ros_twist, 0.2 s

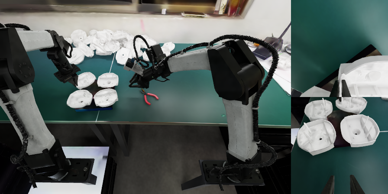R 374 78 86, 3 81 -58, 100 -5 -2, 25. L 386 376 64, -1 -3 -100, 76 -65 1, 5. Camera -86 3 563, 62 1 -79, 1 -100 0

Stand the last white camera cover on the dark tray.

right_twist: {linear: {x: 0.002, y: 0.000, z: 0.000}, angular: {x: 0.00, y: 0.00, z: 0.00}}
right_gripper: {position: 0.026}
left_twist: {linear: {x: 0.000, y: -0.002, z: -0.014}, angular: {x: 0.00, y: 0.00, z: 0.00}}
left_gripper: {position: 0.000}
